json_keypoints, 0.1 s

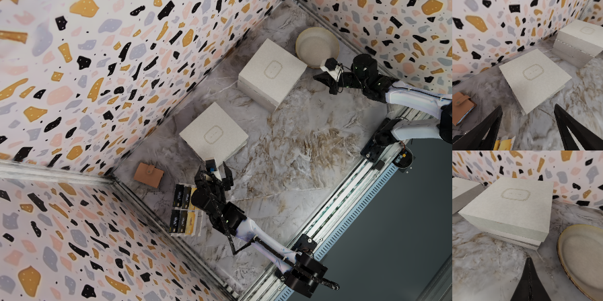R 370 -300 125, 82 25 -52, 29 -96 -1, 0. L 467 233 180, 62 -57 -55, -67 -74 1, 79. Camera 367 282 1164, 10 -13 -99, -79 -62 0
{"right": {"points": [272.3, -330.6, 187.1, 367.3, -290.8, 124.7, 373.1, -310.0, 124.4]}, "left": {"points": [393.2, 300.6, 245.2, 434.0, 195.8, 180.2, 500.6, 269.6, 179.1]}}

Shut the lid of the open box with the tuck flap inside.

{"right": {"points": [271.4, -330.7, 190.4, 367.0, -287.6, 131.2, 373.4, -306.6, 131.1]}, "left": {"points": [393.1, 300.5, 245.0, 433.7, 195.6, 180.0, 500.5, 269.4, 178.9]}}
